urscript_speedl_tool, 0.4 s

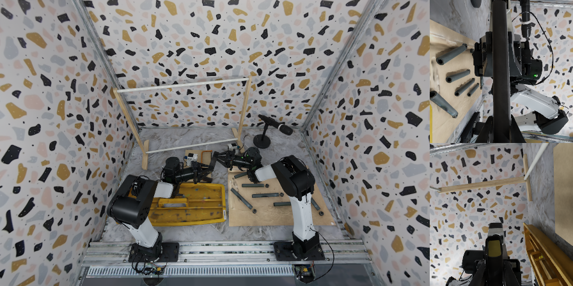R 20 742 524, -98 0 22, -4 99 -14, 14. L -9 730 445, 94 10 31, 6 -99 13, 15. Camera 894, 1 77 64, 100 -1 0

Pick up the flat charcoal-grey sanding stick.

speedl(in_tool([-0.006, 0.002, -0.005, 0.00, 0.00, 0.00]), a=5) # right
rq_move(130) # right
speedl(in_tool([0.000, -0.003, 0.001, 0.01, 0.00, -0.04]), a=5) # left
rq_move(255) # left
